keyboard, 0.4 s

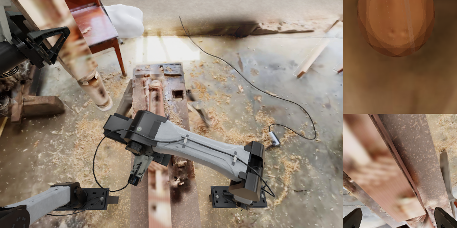R -64 614 155, -1 100 10, -93 -4 38, 92. L -252 283 349, 69 1 73, 73 -1 -69, 64. Camera 728, 0 90 43, 100 0 0

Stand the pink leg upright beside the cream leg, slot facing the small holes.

R> d6 f13 s16 k3 q15 l2 L> x14
